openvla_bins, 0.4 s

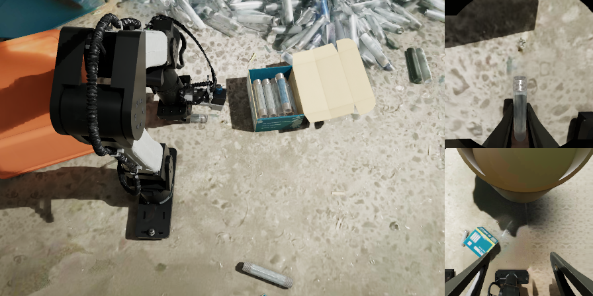R 124 437 286, 44 38 81, -2 91 -42, 94. L -85 -76 841, 22 43 88, -7 90 -42, 20. Camera 750, 0 -42 -91

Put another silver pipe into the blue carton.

128 128 128 128 128 128 255 132 110 93 128 121 112 22
